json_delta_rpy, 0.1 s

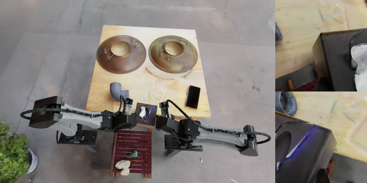R 118 -147 561, 61 40 -69, 33 -91 -24, 0. L 129 -11 554, 60 -44 -67, -35 -90 27, 0. Camera -193 -42 1437, 47 2 -88, 5 -100 1

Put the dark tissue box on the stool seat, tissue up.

{"right": {"position": {"x": -12.6, "y": 6.4, "z": -0.1}, "rotation": {"roll": -0.6, "pitch": 0.3, "yaw": 0.0}}, "left": {"position": {"x": -11.5, "y": 5.5, "z": 0.0}, "rotation": {"roll": -0.3, "pitch": 0.3, "yaw": 0.1}}}
